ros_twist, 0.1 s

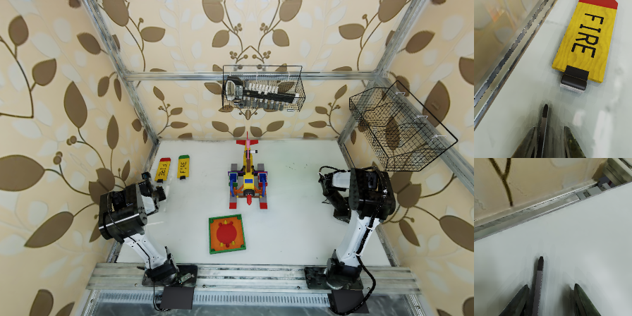R 231 -462 15, -35 -67 -65, -89 45 3, 39. L 361 468 24, 68 30 -67, 40 -92 -1, 24. Camera -124 31 871, 64 3 -77, 2 -100 -2

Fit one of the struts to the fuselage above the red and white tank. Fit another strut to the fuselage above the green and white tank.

right_twist: {linear: {x: 0.024, y: -0.010, z: 0.000}, angular: {x: 0.50, y: -0.27, z: -0.10}}
right_gripper: {position: 0.032}
left_twist: {linear: {x: -0.025, y: 0.015, z: -0.003}, angular: {x: -0.20, y: 0.51, z: -0.17}}
left_gripper: {position: 0.032}
